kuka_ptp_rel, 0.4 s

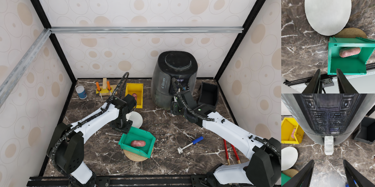R joints 32 79 60 -30 22 23, 351 -167 188, 71 -1 -71, -2 -100 0, 71. L joints -35 93 72 -70 0 -14, 235 144 123, -1 0 -100, -34 -94 0, 40. Camera -121 58 884, 63 -2 -78, -2 -100 1

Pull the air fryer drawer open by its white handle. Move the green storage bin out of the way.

R: PTP_REL {A1 -2.00, A2 4.19, A3 -1.38, A4 8.20, A5 -1.77, A6 -2.68}
R: GRIP(70.1)
L: PTP_REL {A1 -0.42, A2 0.36, A3 -5.37, A4 7.75, A5 0.05, A6 0.59}
L: GRIP(39.6)
